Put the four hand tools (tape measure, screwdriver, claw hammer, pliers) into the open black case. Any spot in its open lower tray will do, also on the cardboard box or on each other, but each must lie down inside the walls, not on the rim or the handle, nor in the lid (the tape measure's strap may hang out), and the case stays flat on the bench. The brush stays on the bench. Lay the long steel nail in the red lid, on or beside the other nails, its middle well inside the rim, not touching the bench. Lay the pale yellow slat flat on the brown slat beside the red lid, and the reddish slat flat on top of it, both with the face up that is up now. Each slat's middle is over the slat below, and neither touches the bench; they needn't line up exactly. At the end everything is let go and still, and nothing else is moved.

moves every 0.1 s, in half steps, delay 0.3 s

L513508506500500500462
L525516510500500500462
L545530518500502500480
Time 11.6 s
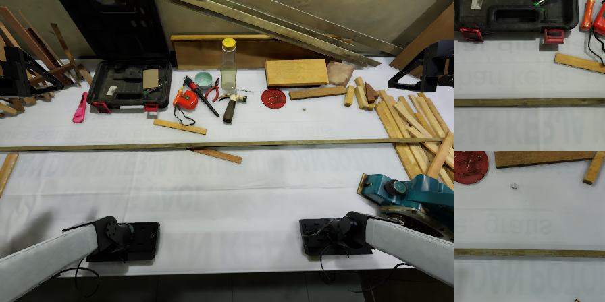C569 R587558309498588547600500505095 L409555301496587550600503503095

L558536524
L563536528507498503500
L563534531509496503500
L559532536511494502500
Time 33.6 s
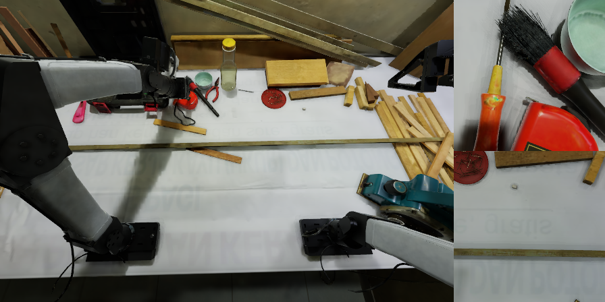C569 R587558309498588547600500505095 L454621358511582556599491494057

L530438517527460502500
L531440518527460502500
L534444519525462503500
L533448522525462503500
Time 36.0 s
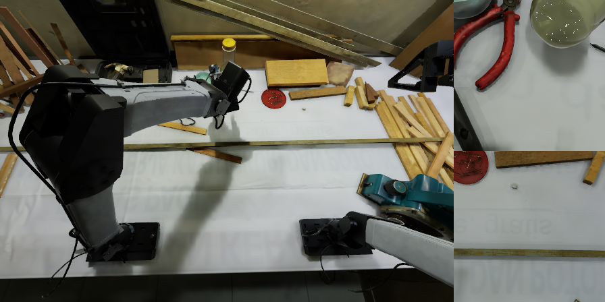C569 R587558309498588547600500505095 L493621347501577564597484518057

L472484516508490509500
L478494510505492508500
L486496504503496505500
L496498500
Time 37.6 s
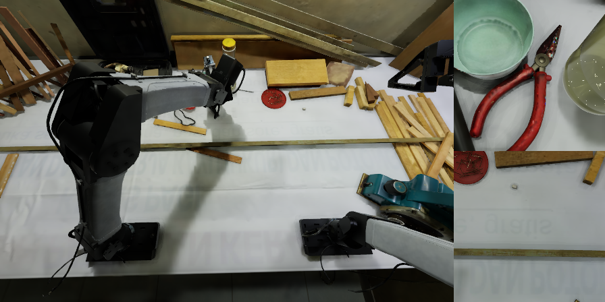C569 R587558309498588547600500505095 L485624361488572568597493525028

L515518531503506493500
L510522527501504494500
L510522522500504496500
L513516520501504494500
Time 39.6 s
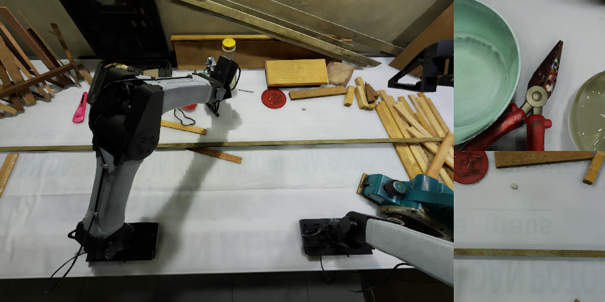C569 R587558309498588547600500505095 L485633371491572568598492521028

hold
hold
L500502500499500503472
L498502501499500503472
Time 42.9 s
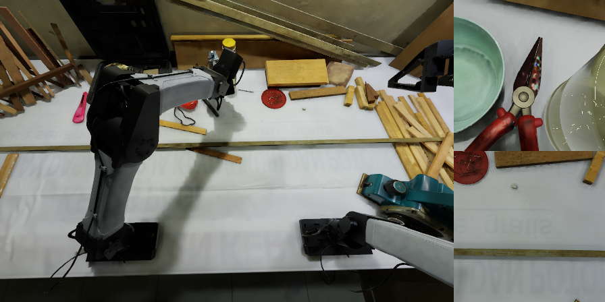C569 R587558309498588547600500505095 L488627371491572569597492521011

L499508498
L499492498
L499476498
L490448499498504501490
L484420501500506500490
L464408507502514499490
L444404512505518497490
L419424514505524497490
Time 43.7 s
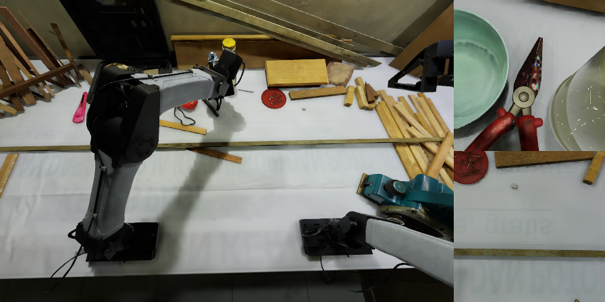C569 R587558309498588547600500505095 L487627369490573567598494521011

L412452514503528498490
L420472513501536497490
L432474513502542496490
L440468515506546494490
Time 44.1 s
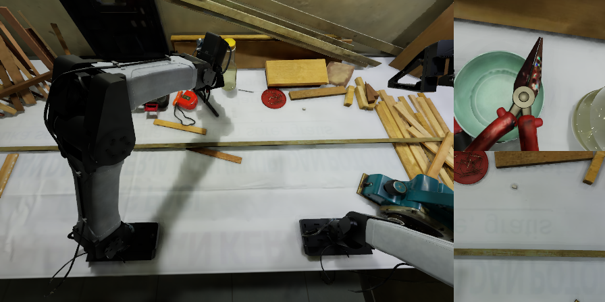C569 R587558309498588547600500505095 L477617370493573568598494516011

L441458516510548494490
L444452520512550492490
L443450518513552494490
L443454515511554495490
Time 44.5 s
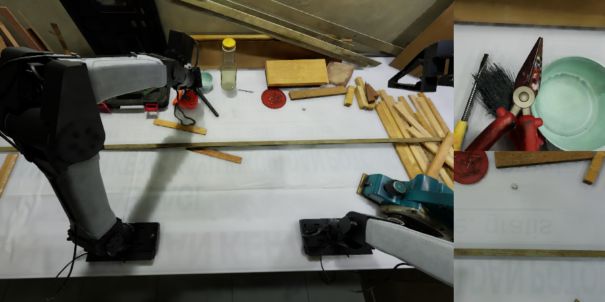C569 R587558309498588547600500505095 L460619371502576565600494504011

L445458511511556495490
L446460509508558495490
L445460507508558495490
L446458509508558495490
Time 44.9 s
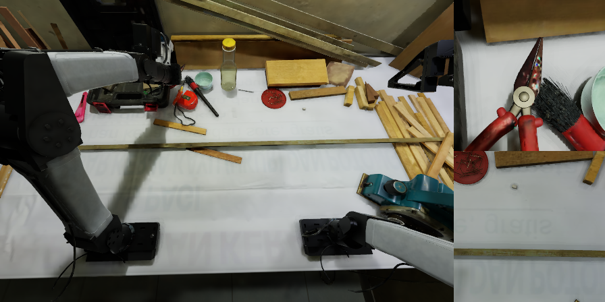C569 R587558309498588547600500505095 L445617373514575565599493487011

L448470507507558493490
L448492500501556494490
L448510493496554493490
L446516487495552492490
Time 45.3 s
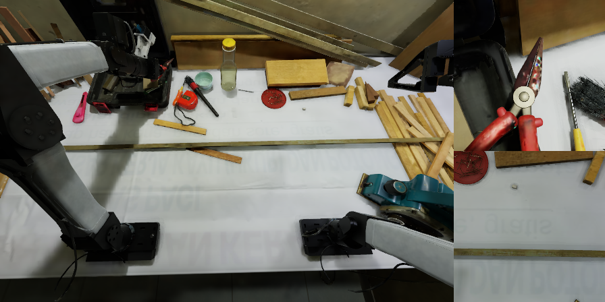C569 R587558309498588547600500505095 L431611376526572564595494468011

L446512487496550491490
L445510485495546489490
L447510484495544489490
L477510479494536487490
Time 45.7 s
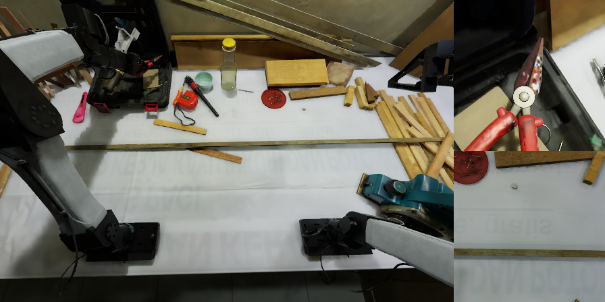C569 R587558309498588547600500505095 L416610379536572559587496452011

L490526473493530485490
L500538471492528484490
L504530481494524483490
L518536484496520483490
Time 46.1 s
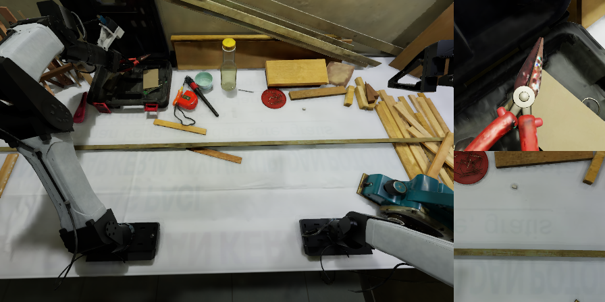C569 R587558309498588547600500505095 L402611381542573555581498441011

L523536480495514482490
L527532483498512482490
L525516494502510484490
L524516497503508486490
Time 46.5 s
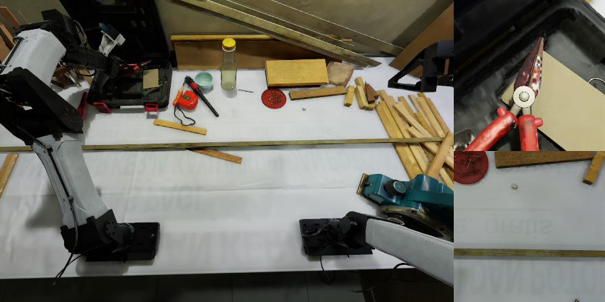C569 R587558309498588547600500505095 L401617380546574549576496435011

L521522496501508487490
L521528496500508488490
L519530497501506490490
L519534497499506491490
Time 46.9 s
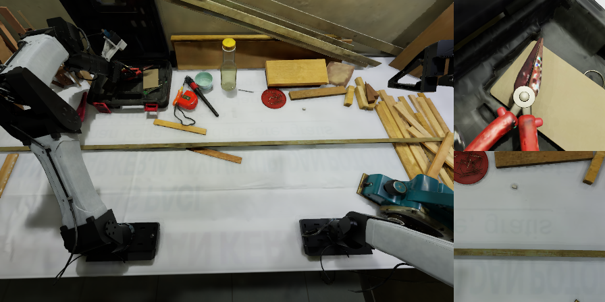C569 R587558309498588547600500505095 L401619378549573548575493434011

L519538497499506491490
L519536497496506491490
L519536497496506491490
L519536497496506491490
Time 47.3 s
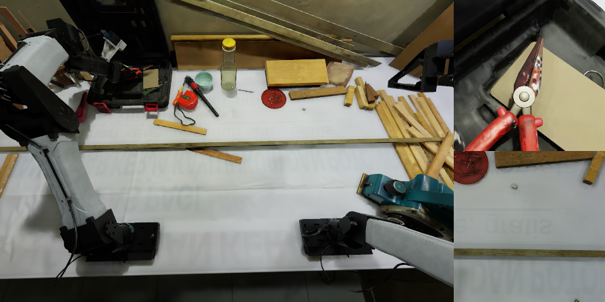C569 R587558309498588547600500505095 L401619378549572549575494434011

L519536497496506491490
L519536497496506491490
L519534497496506491490
L519534497497506492490
L519534497497506492490
L519534497497506492490
L519534497496506493490
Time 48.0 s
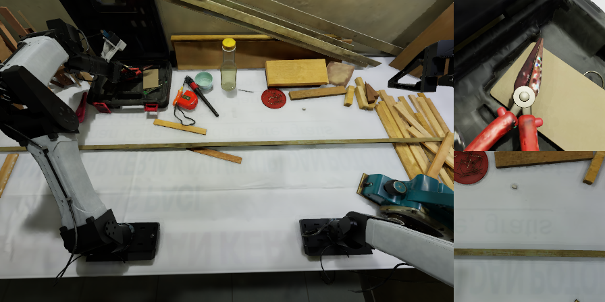C569 R587558309498588547600500505095 L401619378549572549575494434011

L519534497496504493490
L519534497496504493490
L519534497496504493490
L519536497495504496490
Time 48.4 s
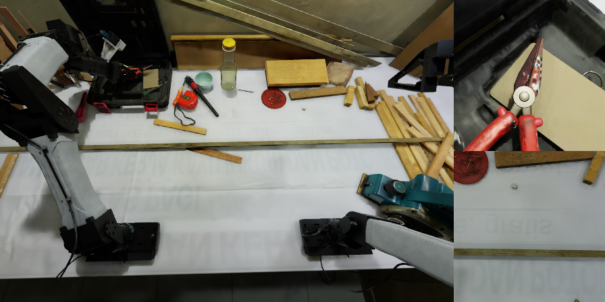C569 R587558309498588547600500505095 L401619378550571550575493434011

L519534497495504496490
L519534497495504496490
L509506499495504496490
L501476502495504496490
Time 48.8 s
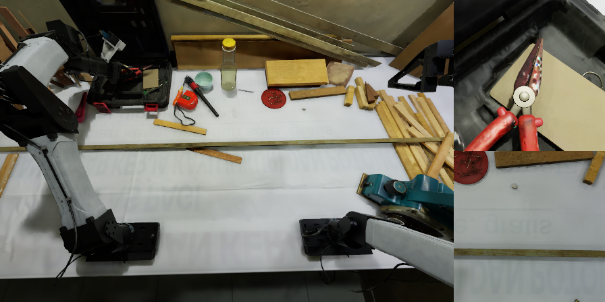C569 R587558309498588547600500505095 L401619378551570550575493434011

L503476501495504496490
L503482498
L505486490
L503484491
L509484492
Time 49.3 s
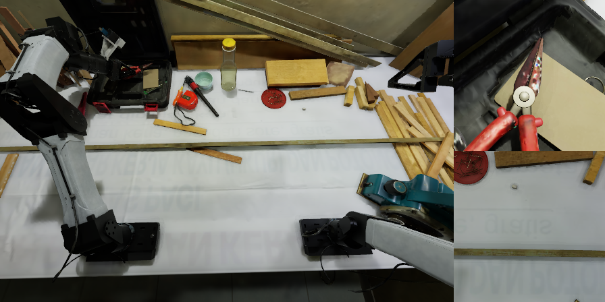C569 R587558309498588547600500505095 L401618380552571549574492433011

L513484491
L519488493
L522488493
L525490494
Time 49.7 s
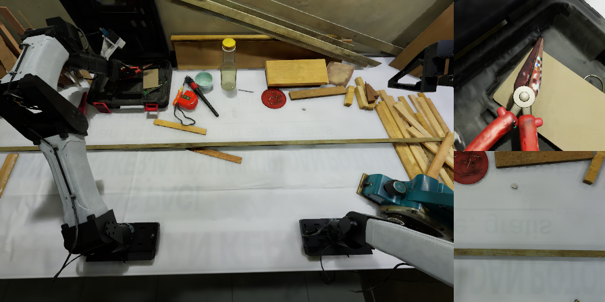C569 R587558309498588547600500505095 L401619380552571548574491433011

L522482498
L510460505507502500490
L504454502506500498490
L503454501506500498490
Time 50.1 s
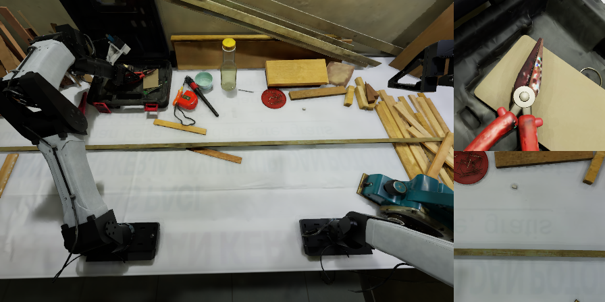C569 R587558309498588547600500505095 L403623378553572545573488433011

L503454501506500498490
L503454501506500498490
L503454501
L503458501
L503466501
L502482499
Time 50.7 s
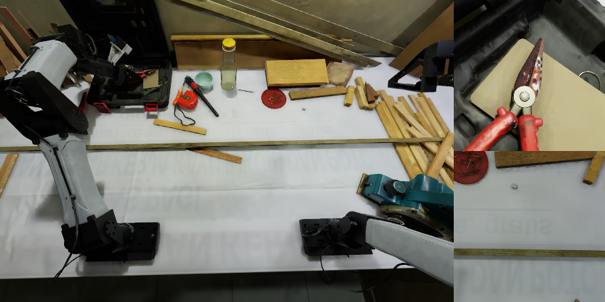C569 R587558309498588547600500505095 L404623379553572545573489432011

L503498498
L503506498
L504504500
L502506499
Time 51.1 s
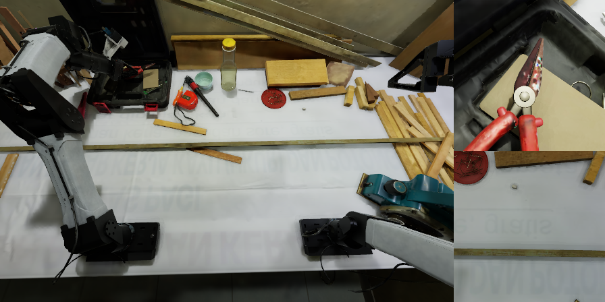C569 R587558309498588547600500505095 L404617379552571547573491432011

L500506500
L500506500
L500506500
L500506500
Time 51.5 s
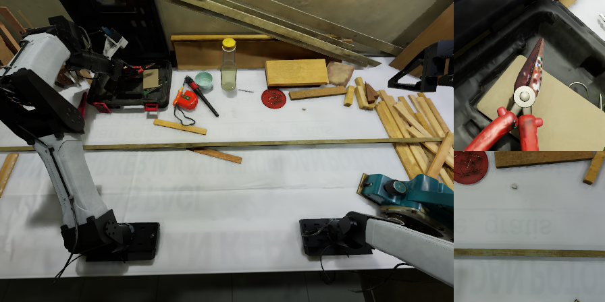C569 R587558309498588547600500505095 L404617379553570547573490432011

L500506500
L500506500
L500516500
L500524500
L500528500
L498526501
L498520504
L497520507
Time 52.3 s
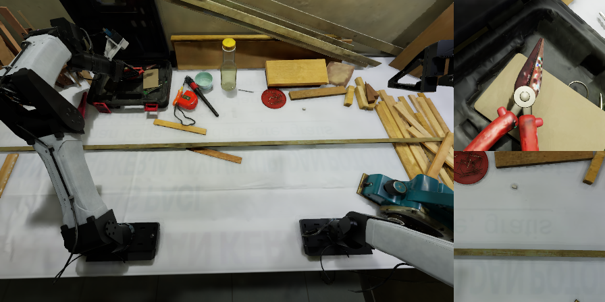C569 R587558309498588547600500505095 L405619378554570546573489432011

L499516506
L499514506
L498512504
L498508504
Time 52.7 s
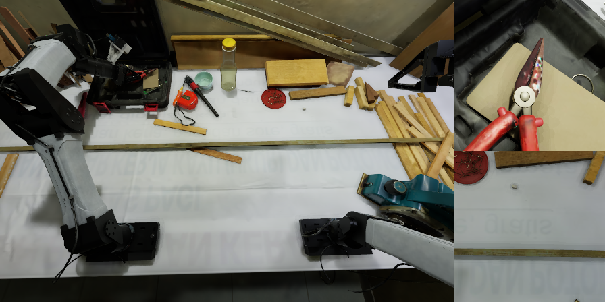C569 R587558309498588547600500505095 L405622378554571546573489432011

L498502504
L498504504
L498504504
L499504503
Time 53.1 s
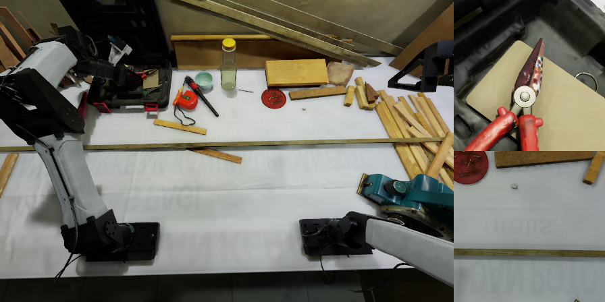C569 R587558309498588547600500505095 L405623378554571546573489432011

L498504501
L500504500
hold
hold
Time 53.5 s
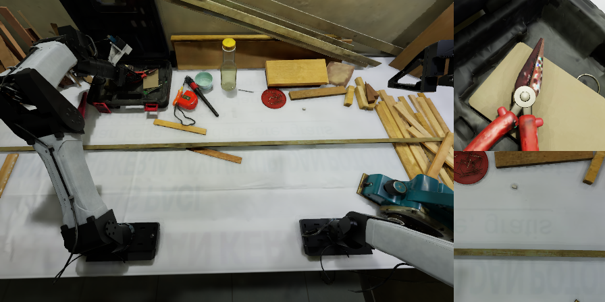C569 R587558309498588547600500505095 L405623379553570547573490432011

hold
L498500501500500500514
L500500500500500500514
L500488500500500500512
L499478498
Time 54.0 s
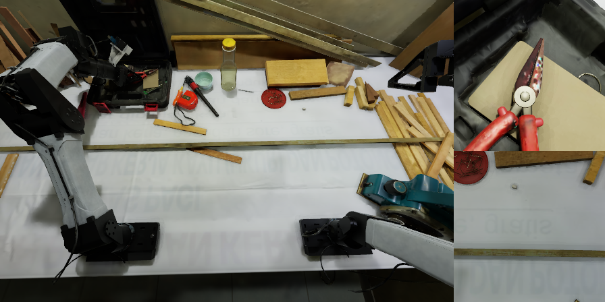C569 R587558309498588547600500505095 L405624379554570547573490432011

L502458496
L506440494
L526434478497498502500
L546434464493496504500
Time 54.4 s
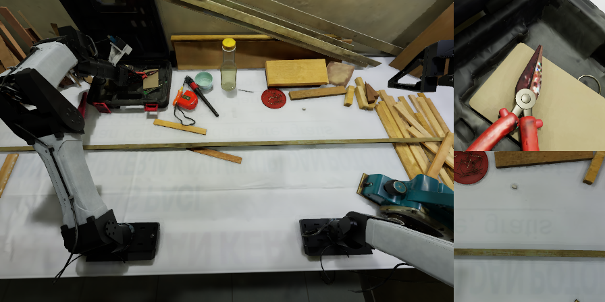C569 R587558309498588547600500505095 L405623379554570547573490432023

L565440453492494510500
L571446462496490519500
L564466463493484526500
L555482464489480531500
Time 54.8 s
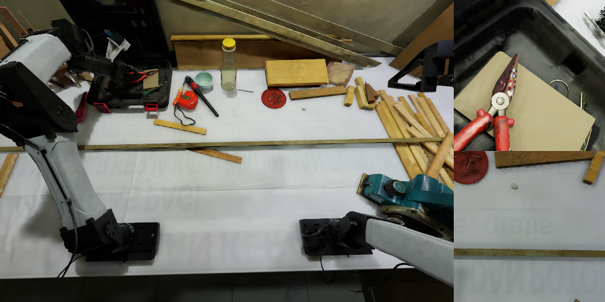C569 R587558309498588547600500505095 L409616374554571545573487432023

L549490466485476536500
L544494465482474538500
L543494460481472541500
L543494456481470541500
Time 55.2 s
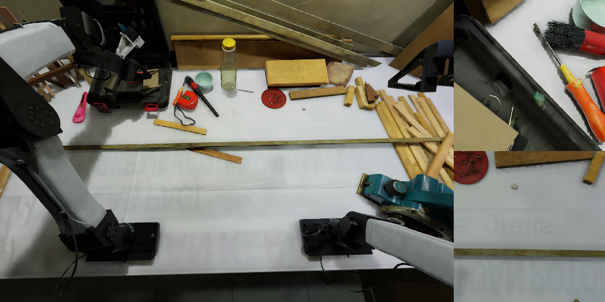C569 R587558309498588547600500505095 L424609366547577542575490434023

L540494448478468540500
L538496445478468540500
L529498448479470537500
L521500448479472535500
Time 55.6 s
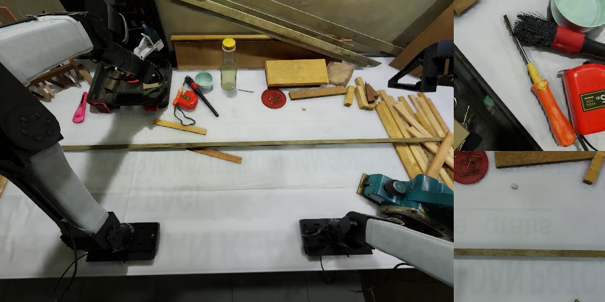C569 R587558309498588547600500505095 L437608360531587538580498440023

L510500456483474530500
L505494463488476526500
L502486470494480523500
L501480476496484519500
